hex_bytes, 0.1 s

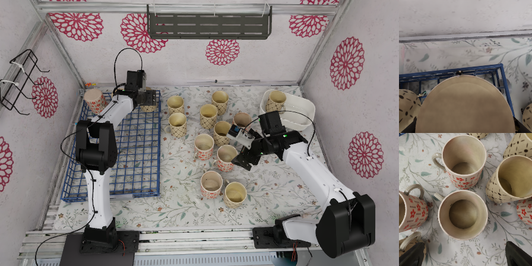R 153 762 388, -50 82 27, 46 -1 89, 92. L -242 818 693, 3 75 66, 100 -1 -3, 76. Camera 913, 1 85 52, 100 -1 0

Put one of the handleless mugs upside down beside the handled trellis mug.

8037F58017FE7F47FB0097FD7FE7FA8008008009E8
